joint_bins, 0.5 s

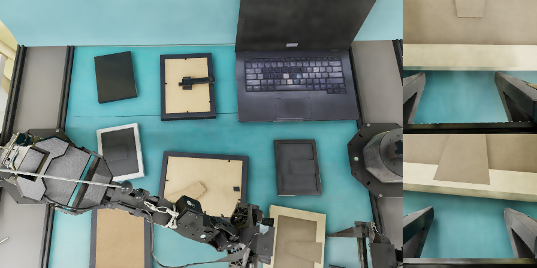R joints 88 16 54 -72 53 155, -230 -296 14, 6 77 -64, 100 -8 -1, 65. L joints -21 39 -1 42 10 -49, -196 -119 23, -14 -69 -71, -98 18 1, 65. Camera -161 32 830, 29 0 -96, -2 -100 0

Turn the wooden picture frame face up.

126 131 128 123 125 133 255 128 133 125 127 127 129 255
